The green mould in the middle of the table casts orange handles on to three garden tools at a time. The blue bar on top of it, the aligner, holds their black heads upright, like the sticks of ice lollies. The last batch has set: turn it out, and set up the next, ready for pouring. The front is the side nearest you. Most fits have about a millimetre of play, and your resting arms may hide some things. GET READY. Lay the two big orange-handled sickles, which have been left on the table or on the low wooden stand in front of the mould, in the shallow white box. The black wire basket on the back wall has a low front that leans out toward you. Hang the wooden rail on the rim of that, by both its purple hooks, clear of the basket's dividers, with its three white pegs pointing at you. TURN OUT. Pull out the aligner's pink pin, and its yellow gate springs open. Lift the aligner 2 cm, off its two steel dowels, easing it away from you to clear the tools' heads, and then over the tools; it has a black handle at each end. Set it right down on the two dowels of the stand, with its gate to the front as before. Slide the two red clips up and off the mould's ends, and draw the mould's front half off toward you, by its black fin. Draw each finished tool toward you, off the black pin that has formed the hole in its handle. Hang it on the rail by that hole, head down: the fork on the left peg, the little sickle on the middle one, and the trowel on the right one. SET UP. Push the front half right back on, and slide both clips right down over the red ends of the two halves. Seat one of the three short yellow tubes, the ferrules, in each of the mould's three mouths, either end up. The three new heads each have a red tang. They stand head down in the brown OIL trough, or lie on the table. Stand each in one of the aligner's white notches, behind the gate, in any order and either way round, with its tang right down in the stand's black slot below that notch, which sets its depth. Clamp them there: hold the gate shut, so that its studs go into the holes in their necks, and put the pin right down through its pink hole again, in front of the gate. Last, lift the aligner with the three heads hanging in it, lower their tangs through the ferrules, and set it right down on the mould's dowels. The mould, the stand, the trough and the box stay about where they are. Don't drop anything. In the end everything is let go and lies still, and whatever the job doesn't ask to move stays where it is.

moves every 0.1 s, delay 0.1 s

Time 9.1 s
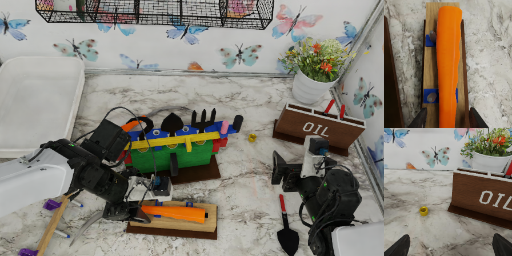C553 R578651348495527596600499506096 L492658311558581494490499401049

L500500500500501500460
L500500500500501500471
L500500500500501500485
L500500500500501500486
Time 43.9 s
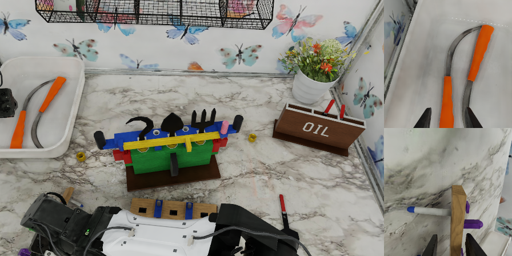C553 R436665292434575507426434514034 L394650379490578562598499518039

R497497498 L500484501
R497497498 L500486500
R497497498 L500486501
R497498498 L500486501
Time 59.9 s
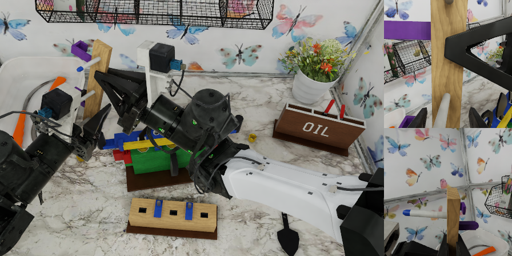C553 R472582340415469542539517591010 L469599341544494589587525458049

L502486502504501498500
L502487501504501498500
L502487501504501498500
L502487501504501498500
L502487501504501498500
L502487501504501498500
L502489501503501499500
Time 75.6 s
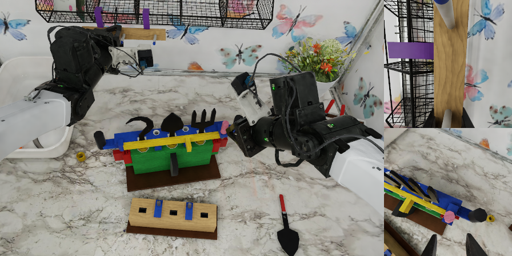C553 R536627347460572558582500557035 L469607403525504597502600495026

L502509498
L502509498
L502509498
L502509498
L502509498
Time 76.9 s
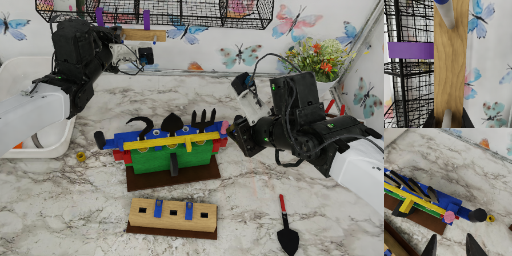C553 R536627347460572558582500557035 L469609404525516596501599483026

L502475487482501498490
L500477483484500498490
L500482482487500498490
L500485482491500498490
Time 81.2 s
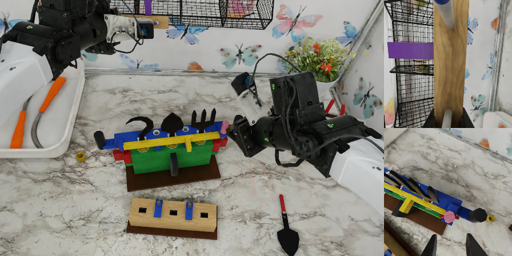C553 R536627347460572558582500557035 L471596397527538589502592460026

L496532512509499501490
L495525509511499502490
L495508507511499501490
L495509505511498502490
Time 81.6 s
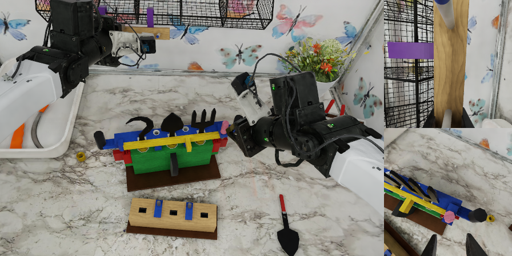C553 R536627347460572558582500557035 L472605400528532591503594466026

L494511505512498503490
L494511504512498503490
L494511505515498503490
L494513506517498503490
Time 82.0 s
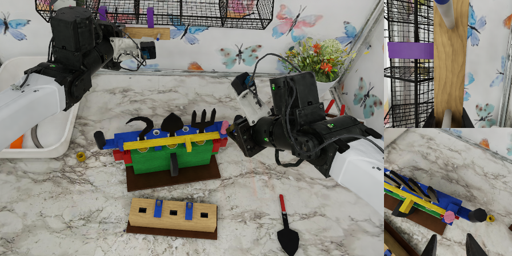C553 R536627347460572558582500557035 L472606401528520594504597478026

L495513506516498503490
L495514505510498503490
L495514506506497503490
L495516506503497503490
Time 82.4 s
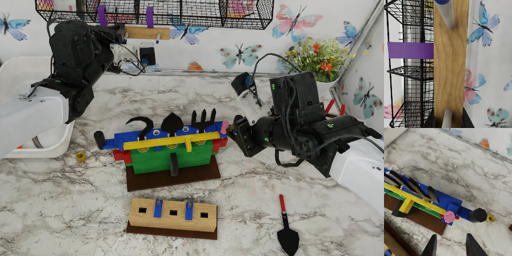C553 R536627347460572558582500557035 L472604401529507596504600492026

L495521506500497503490
L495525506498497503490
L495525506498497503490
L495525506498497503490
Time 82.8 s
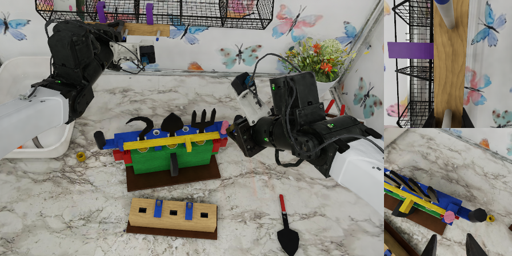C553 R536627347460572558582500557035 L472603401529504596504600495026

L495525506498497503490
L495525506498497503490
L495525506498497503490
L495523506498497503490
L496517504498498502490
L497512502498499501490
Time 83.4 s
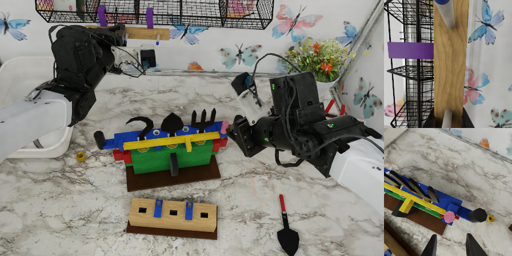C553 R536627347460572558582500557035 L472606402527504596502600496026

L497511501497499501490
L497511501497499501490
L497511501496499501490
L497511501496499501490
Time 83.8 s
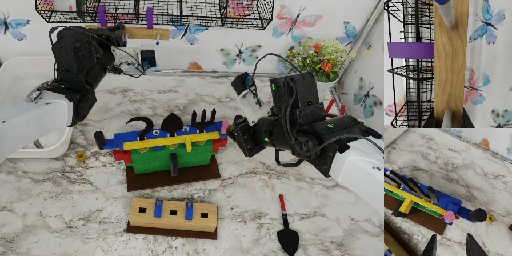C553 R536627347460572558582500557035 L471606402527503596502600496026

L497511501496499501490
L497511501496499501490
L497512501496499501490
L497511501496499501490
L497511501497499501490
L497511501497499501490
L497511501496499501490
L497511501496499501490
L497507500493499501490
L497504499489499501490
L497500498484499501490
L497495495481499501490
L496490492479500500490
L497482490480500499490
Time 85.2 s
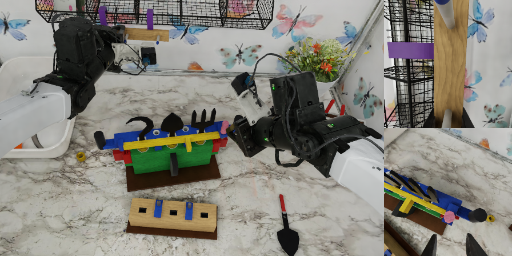C553 R536627347460572558582500557035 L471608403526516595500599484026

L497477486482500498490
L497474483484500498490
L497479482487500498490
L498482481490501498490
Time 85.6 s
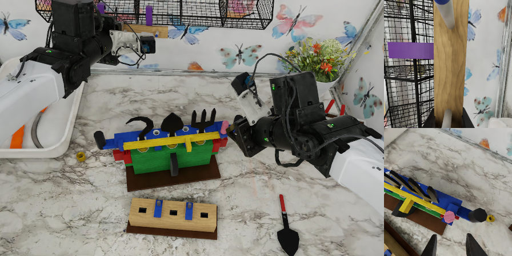C553 R536627347460572558582500557035 L471605402525532592499595467026

L499482482492501497490
L499478482495501497490
L500476482496501497490
L500477484498502497490
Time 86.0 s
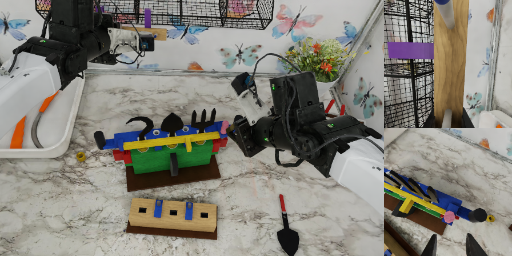C553 R536627347460572558582500557035 L470605400523540589500591459026

L501478485499502497490
L501478486500502498490
L501478486500502498490
L501478486500502498490
L501478486500502498490
L501479486500502498490
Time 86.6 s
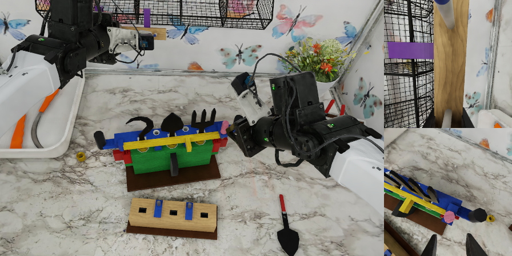C553 R536627347460572558582500557035 L470605399523540589500591459026

L502481487499502498490
L503485492501502498490
L504489498502502498490
L505490500502502497490
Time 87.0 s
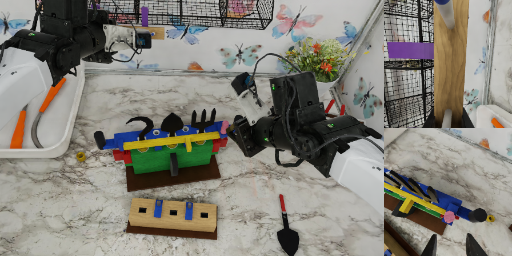C553 R536627347460572558582500557035 L469602396523543587500590456026

L505489500503502497490
L504488501504502497490
L504487502504501497490
L504487502504501497490
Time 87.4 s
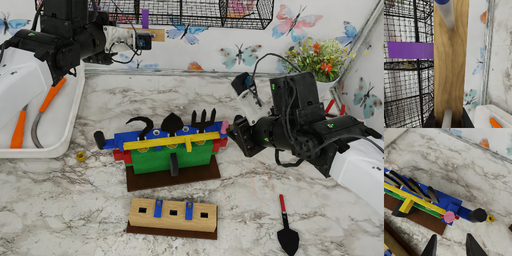C553 R536627347460572558582500557035 L469603395524544587500589455026

L504487502504501497490
L504487502504501497490
L504487502504501497490
L504487502504501497490
L503487502504501498490
L503487502504501498490
L502490502504500498490
L502492502503500499490
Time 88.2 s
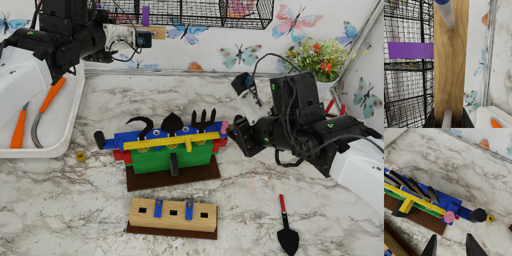C553 R536627347460572558582500557035 L470601395525543587501590456026

L501494502
L501494502
L501494502
L501494504
L500495506
L501499510
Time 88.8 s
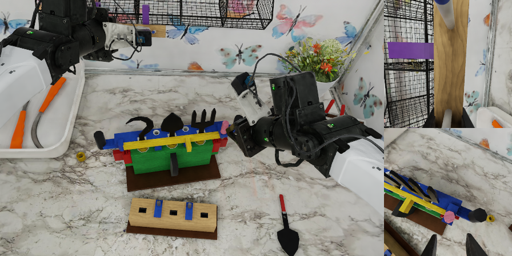C553 R536627347460572558582500557035 L470600395525542587501590457026

L501507512
L501515515
L501524518
L501529517502500501490
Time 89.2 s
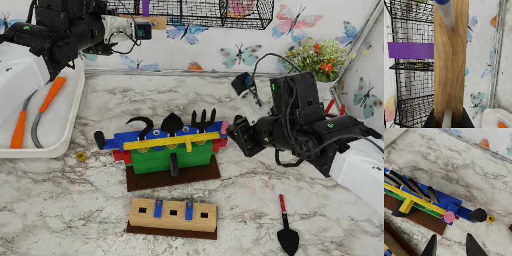C553 R536627347460572558582500557035 L470596396526538589502592460026

L500530514506500501490
L499530511509500501490
L498524508511500501490
L497508506511500500490
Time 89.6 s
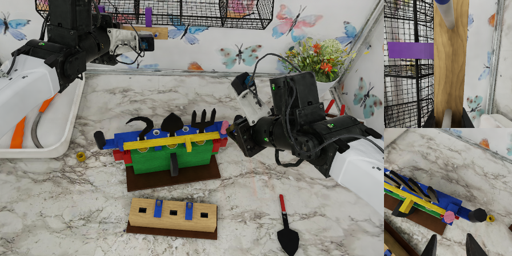C553 R536627347460572558582500557035 L471605399526535590502593463026

L497508504511499501490
L496509503512499502490
L496509503512499502490
L496510504515499503490
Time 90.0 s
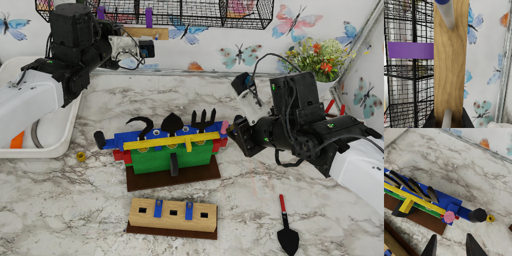C553 R536627347460572558582500557035 L471606401527524593504597474026

L496512505517498503490
L496512505516498503490
L497512505510498503490
L498514505505498503490
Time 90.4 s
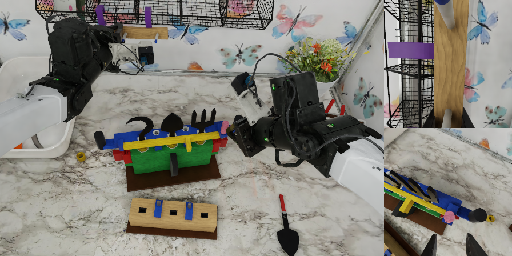C553 R536627347460572558582500557035 L471605401528509596504599490026

L498515505503498503490
L498520505500498503490
L498523505499498503490
L498524505498498503490
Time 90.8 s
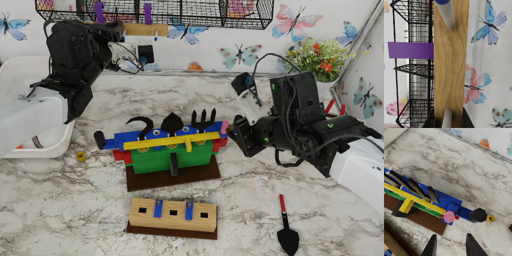C553 R536627347460572558582500557035 L471603401528504596504600494026

L498524505498498503490
L498524505498498503490
L498523505498498503490
L498524505498498503490
L498522505498498503490
L498519504498498503490
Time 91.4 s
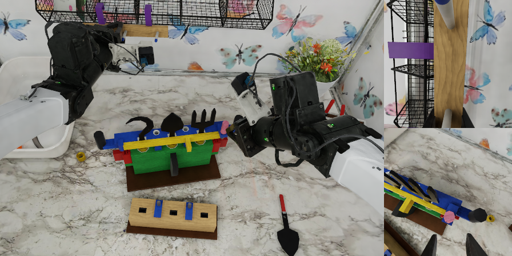C553 R536627347460572558582500557035 L471604401528505596503600494026

L498517503499498502490
L498517503499498502490
L497518503498498502490
L498518504498498502490
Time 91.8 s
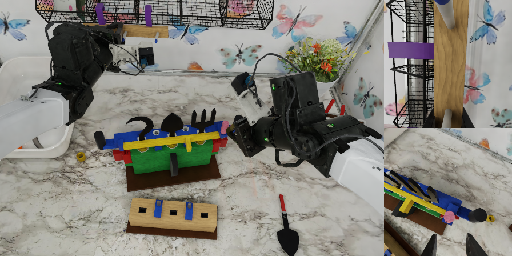C553 R536627347460572558582500557035 L471604401528504596503600495026

L498518504498498502490
L498518504498498502490
L498518504498498502490
L498518503498498502490
L498518503498498502490
L498517503497499502490
L498513503498499502490
